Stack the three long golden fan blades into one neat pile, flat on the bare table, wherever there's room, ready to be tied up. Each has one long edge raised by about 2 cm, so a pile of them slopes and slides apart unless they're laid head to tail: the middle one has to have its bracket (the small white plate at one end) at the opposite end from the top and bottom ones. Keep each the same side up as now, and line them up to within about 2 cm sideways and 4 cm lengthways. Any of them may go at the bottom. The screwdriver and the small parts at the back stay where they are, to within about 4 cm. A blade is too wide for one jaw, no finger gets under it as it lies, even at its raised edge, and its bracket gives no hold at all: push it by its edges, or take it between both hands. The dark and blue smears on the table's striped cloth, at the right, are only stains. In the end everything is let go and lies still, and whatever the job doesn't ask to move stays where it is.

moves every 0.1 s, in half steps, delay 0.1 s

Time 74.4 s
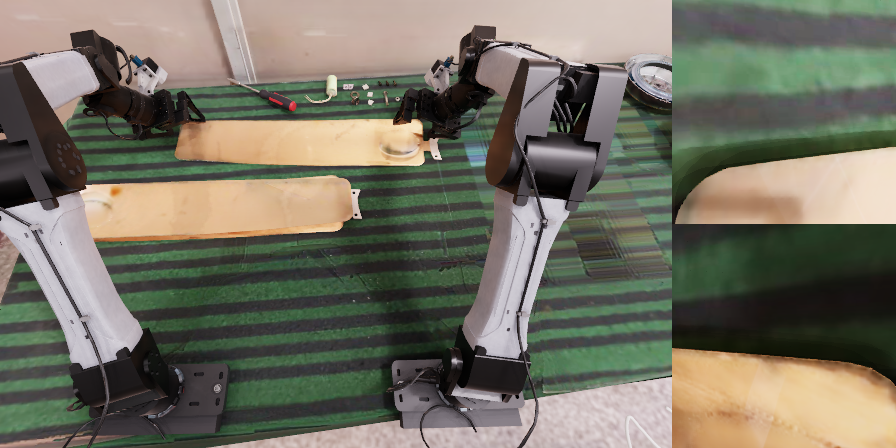C563 R546639383461587531591542498095 L417639385538583542591459499095

R494520506 L507524496
R495516507 L506520494
R496514505 L506516494
R496514505 L504512495
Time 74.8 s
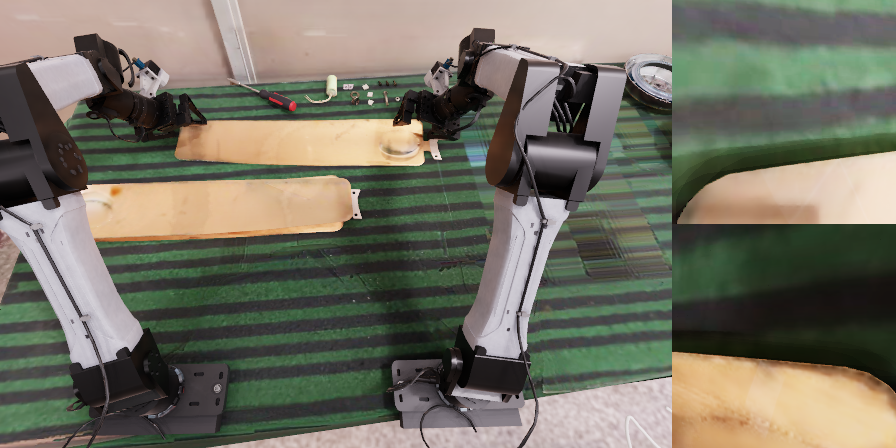C563 R546640384461586532591542499095 L417640385538583542591459499095

R495516503 L506512494
R495516503 L505512493
R497514502 L503510494
R498508501 L502506496
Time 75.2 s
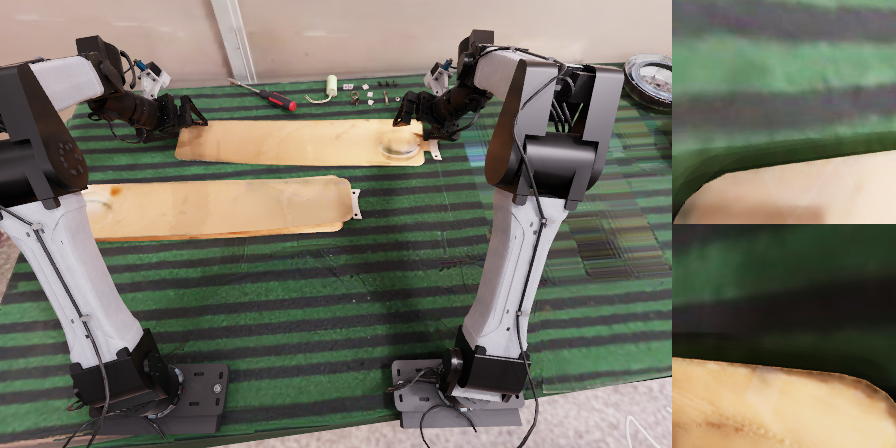C563 R546641384461586532591542499095 L418641385538583541591459499095

hold
hold
hold
hold
